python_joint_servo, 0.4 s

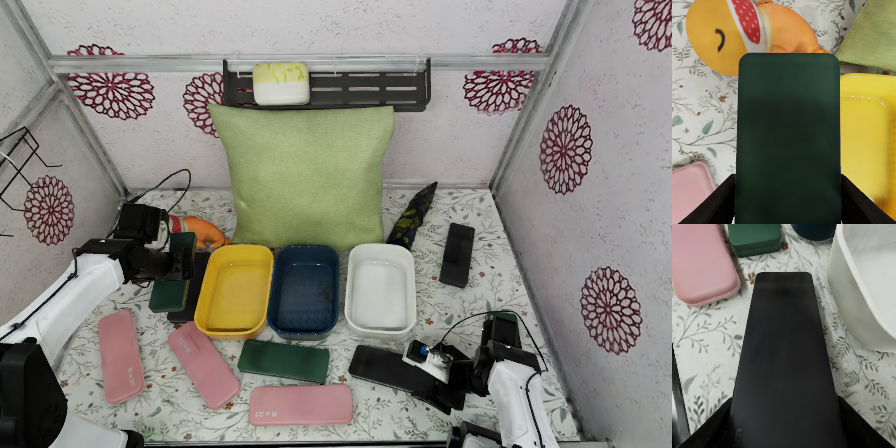R joints -20 57 24 -53 -39 -87, 155 -250 60, 26 57 -78, 93 -38 3, 70. L joints -4 88 68 -40 -3 -8, 378 285 147, 48 1 -88, 6 -100 2, 70. Camera -108 -69 878, 64 -1 -77, -2 -100 0
right.servo_j([-0.357, 1.002, 0.416, -0.933, -0.687, -1.526])
right.gripper.move(0.070)
left.servo_j([-0.061, 1.530, 1.188, -0.705, -0.058, -0.132])
left.gripper.move(0.070)

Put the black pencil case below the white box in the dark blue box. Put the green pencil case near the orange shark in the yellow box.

right.servo_j([-0.403, 1.114, 0.294, -0.764, -0.644, -1.583])
right.gripper.move(0.029)
left.servo_j([-0.211, 1.554, 1.188, -0.715, -0.130, -0.259])
left.gripper.move(0.028)
